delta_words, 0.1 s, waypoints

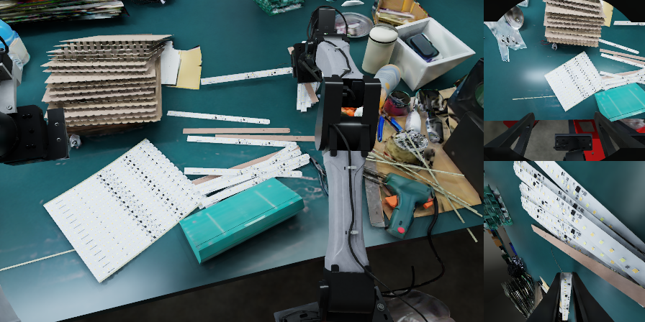R 150 674 811, -20 75 62, 12 65 -75, 17. L -307 407 320, -11 87 48, 98 1 21, 92. Camera 717, -1 81 59, 100 1 0

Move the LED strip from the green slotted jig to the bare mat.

R up 1 away 4 tipaway 1 close 6
